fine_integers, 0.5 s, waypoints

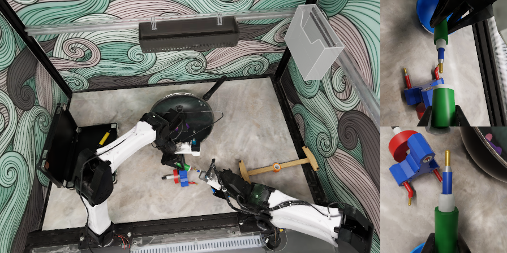R 171 -123 84, 60 45 -66, 79 -49 37, 20. L 211 -7 138, -37 -41 -83, -93 18 33, 21. Camera -116 -31 968, 52 -2 -86, -9 -100 -3
17078,-12250,8365,-23516,-15510,-12659,1961,21118,-740,13807,17133,-19013,776,2139

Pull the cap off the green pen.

16953,-12154,8250,-23393,-15543,-12582,0,21211,-731,14011,17146,-19061,925,0
